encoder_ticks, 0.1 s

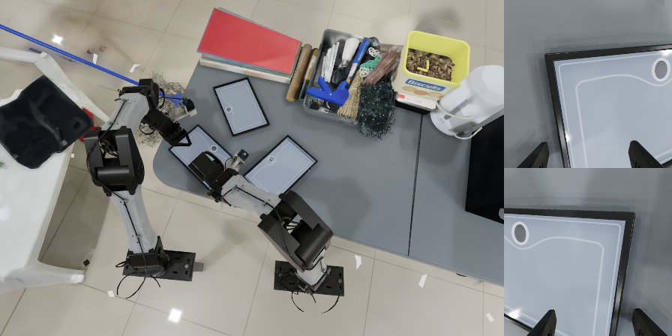R joints 52 109 66 -24 15 85, 290 77 27, 44 15 -89, -50 -78 -38, 65. L joints 9 129 99 -66 26 53, 416 222 29, -1 -44 -90, -68 -66 33, 66. Camera 5 -45 902, 35 2 -94, 9 -100 1
2645,3283,2798,1776,2219,3018,65,2152,3513,3180,1302,2343,2650,66

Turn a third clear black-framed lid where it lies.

2644,3280,2803,1777,2236,3018,66,2152,3508,3179,1303,2341,2651,66
